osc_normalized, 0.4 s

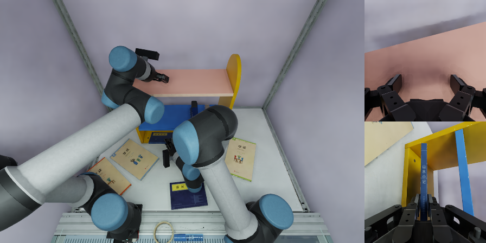R 386 129 87, 79 48 -39, 44 0 90, 12. L 519 153 432, 65 -23 -73, -34 -94 0, 78. Camera -133 32 898, 64 1 -77, 0 -100 -1

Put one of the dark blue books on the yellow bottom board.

[0.151, 0.000, -0.001, 0.000, 0.000, 0.000, 0.99, 0.000, 0.000, 0.000, 0.000, 0.000, 0.000, -0.84]
